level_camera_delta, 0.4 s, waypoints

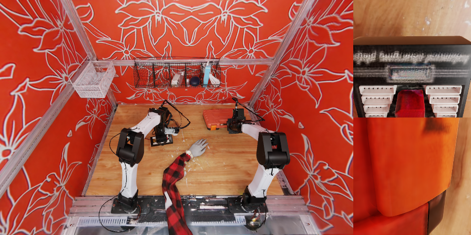R 372 824 605, 3 82 57, 6 57 -82, 19. L -99 812 487, 3 100 -5, 20 -5 -98, 67. Camera 882, 0 77 64, 100 0 0

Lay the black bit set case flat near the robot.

R470372517506511520487 L429484424506512498458
